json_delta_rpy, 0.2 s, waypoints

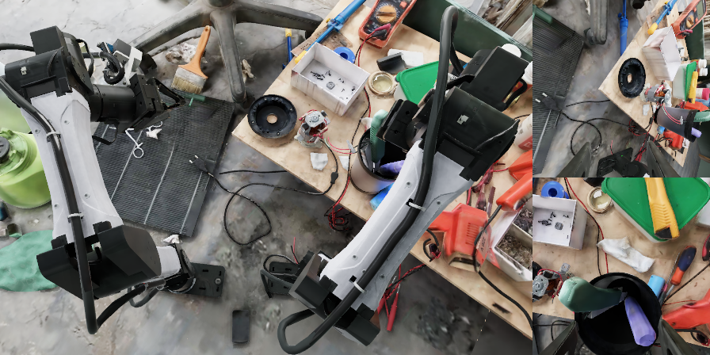R 227 -280 314, 44 -13 -89, -44 -90 -9, 67. L 285 138 283, 38 -62 -69, 10 -71 70, 46. Camera -43 -43 842, 33 0 -94, 3 -100 1

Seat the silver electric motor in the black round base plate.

{"right": {"position": {"x": 0.6, "y": 0.6, "z": 20.8}, "rotation": {"roll": -0.2, "pitch": -0.2, "yaw": -0.1}, "grip": 0.81}, "left": {"position": {"x": 0.6, "y": -0.4, "z": -0.1}, "rotation": {"roll": -0.2, "pitch": 0.6, "yaw": 0.0}}}
